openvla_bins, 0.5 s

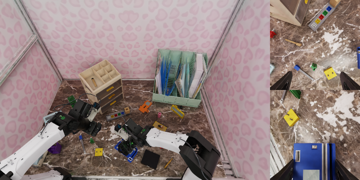R -59 311 834, -49 52 70, 56 -42 71, 76. L -227 188 803, 16 27 95, 88 39 -26, 88. Camera 912, -1 -63 -77

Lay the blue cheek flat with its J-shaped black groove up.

132 144 136 154 128 113 166 128 128 128 126 127 127 233
